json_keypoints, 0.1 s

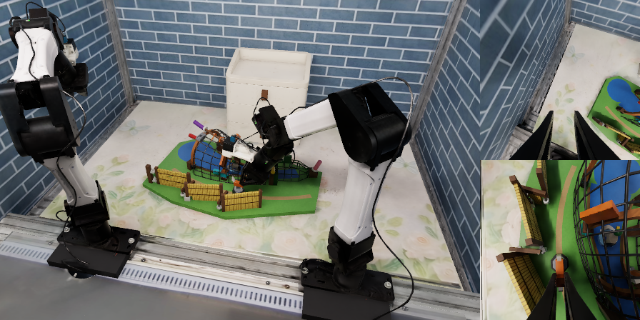R 232 -27 76, 6 53 -84, 99 -14 -1, 11. L 261 446 288, 53 19 -82, 35 -94 1, 31. Camera -467 -153 704, 77 15 -62, 20 -98 0
{"right": {"points": [224.0, -91.0, 177.2, 216.6, -24.7, 76.3, 246.9, -29.0, 75.8]}, "left": {"points": [197.0, 422.8, 387.0, 269.8, 421.9, 288.4, 252.3, 469.6, 288.1]}}

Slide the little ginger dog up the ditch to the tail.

{"right": {"points": [222.7, -108.8, 177.7, 219.8, -47.2, 74.3, 239.6, -49.5, 74.3]}, "left": {"points": [196.9, 422.8, 386.9, 269.8, 421.9, 288.3, 252.2, 469.6, 287.9]}}
